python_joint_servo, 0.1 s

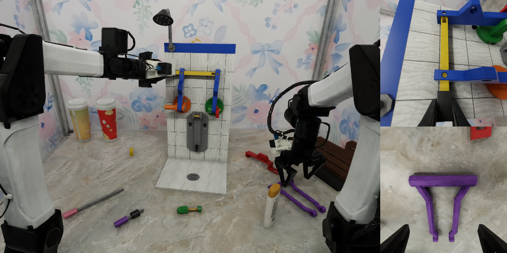R joints -3 90 59 -58 0 -27, 262 -316 62, -1 0 -100, 41 -91 0, 88. L joints -16 95 83 -1 38 88, 452 68 341, 56 -81 -18, -25 4 -97, 18. Camera -317 18 484, 92 -2 -40, -2 -100 1
right.servo_j([-0.056, 1.578, 1.021, -1.011, 0.006, -0.466])
right.gripper.move(0.088)
left.servo_j([-0.282, 1.663, 1.450, -0.009, 0.664, 1.530])
left.gripper.move(0.018)

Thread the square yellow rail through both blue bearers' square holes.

right.gripper.move(0.089)
left.servo_j([-0.307, 1.673, 1.458, -0.003, 0.646, 1.526])
left.gripper.move(0.003)
